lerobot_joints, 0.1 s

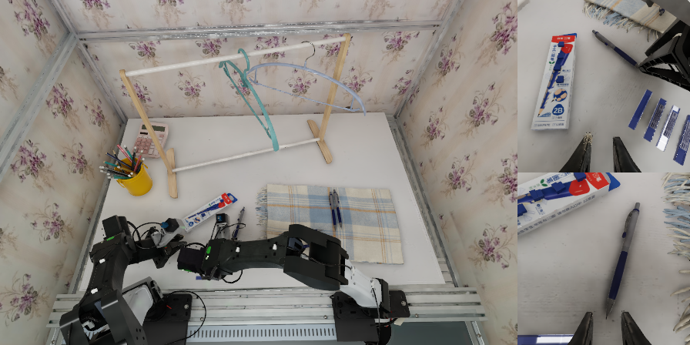R joints 79 128 92 -49 37 74, 180 101 38, 61 -5 -79, 4 -99 10, 27. L joints 26 57 20 -45 51 79, 176 243 76, 43 -66 -62, -84 -55 0, 21. Camera -129 -7 923, 54 1 -84, -1 -100 -2
{"right_j1.pos": 79.2, "right_j2.pos": 127.8, "right_j3.pos": 91.8, "right_j4.pos": -49.5, "right_j5.pos": 37.5, "right_j6.pos": 73.6, "right_grip.pos": 29, "left_j1.pos": 25.6, "left_j2.pos": 56.5, "left_j3.pos": 19.7, "left_j4.pos": -45.0, "left_j5.pos": 51.2, "left_j6.pos": 78.5, "left_grip.pos": 23}

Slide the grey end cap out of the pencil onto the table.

{"right_j1.pos": 82.1, "right_j2.pos": 138.1, "right_j3.pos": 106.2, "right_j4.pos": -68.3, "right_j5.pos": 50.6, "right_j6.pos": 102.6, "right_grip.pos": 29, "left_j1.pos": 25.6, "left_j2.pos": 56.5, "left_j3.pos": 19.7, "left_j4.pos": -45.0, "left_j5.pos": 51.2, "left_j6.pos": 78.5, "left_grip.pos": 24}
